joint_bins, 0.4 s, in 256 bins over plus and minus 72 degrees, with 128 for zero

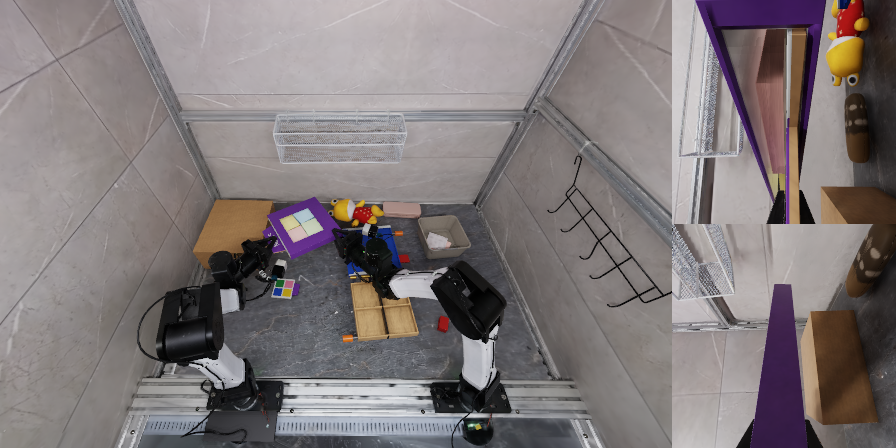R joints 40 114 59 53 -1 91, 424 62 194, 74 67 -4, -5 -1 -100, 23. L joints 12 94 28 63 48 91, 403 265 188, 81 -58 -2, -3 0 -100, 3. Camera -122 54 892, 65 1 -76, 1 -100 0

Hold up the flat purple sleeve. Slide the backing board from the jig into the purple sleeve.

124 126 125 129 123 128 0 130 127 128 127 129 128 43
